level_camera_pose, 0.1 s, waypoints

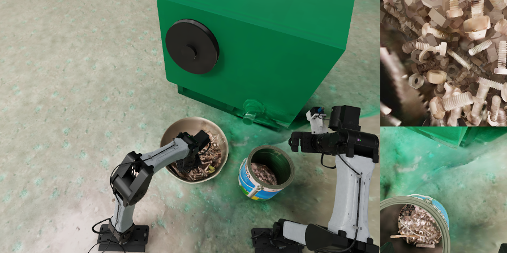R 409 657 353, 0 88 48, 100 2 -4, 95. L -4 913 352, 0 100 -1, 94 0 33, 24. Camera 974, 0 84 54, 100 0 0
R602664338500588548600502496095 L499728338500600499594500533024

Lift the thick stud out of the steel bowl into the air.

L501732338500600498595501531024
